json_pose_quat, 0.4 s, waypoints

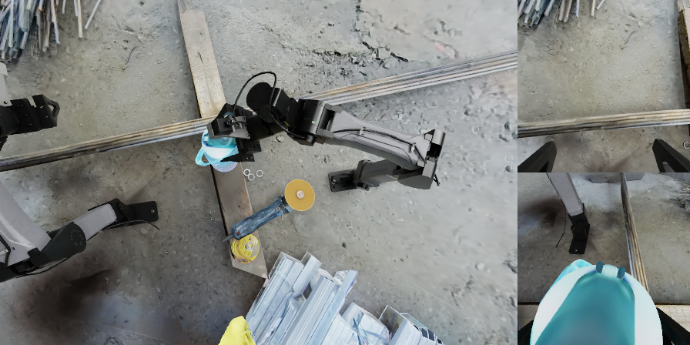R 146 36 304, -7 85 -52, 100 7 -2, 91. L 273 442 340, 49 -1 -87, 2 -100 2, 92. Camera 8 -6 972, 7 -6 -100, -16 -99 5
{"right": {"position": [0.146, 0.036, 0.304], "rotation": [0.365, -0.596, -0.636, -0.328], "gripper": 0.091}, "left": {"position": [0.273, 0.442, 0.340], "rotation": [0.007, 0.968, 0.010, 0.252], "gripper": 0.092}}

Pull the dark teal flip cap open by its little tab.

{"right": {"position": [0.144, -0.004, 0.359], "rotation": [0.408, -0.564, -0.623, -0.356], "gripper": 0.092}}
